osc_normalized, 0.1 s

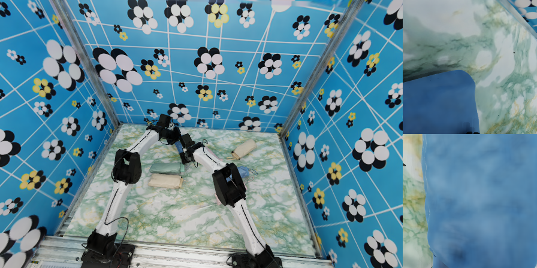R 485 35 23, 41 22 -89, 45 -89 -1, 45. L 613 89 56, 43 -54 -72, 27 -69 68, 0. Camera -75 -69 874, 67 3 -74, 7 -100 2

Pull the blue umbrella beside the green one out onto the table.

[0.001, 0.000, 0.003, 0.000, 0.000, 0.000, 1.00, 0.000, -0.010, 0.017, -0.010, -0.007, -0.009, 1.00]
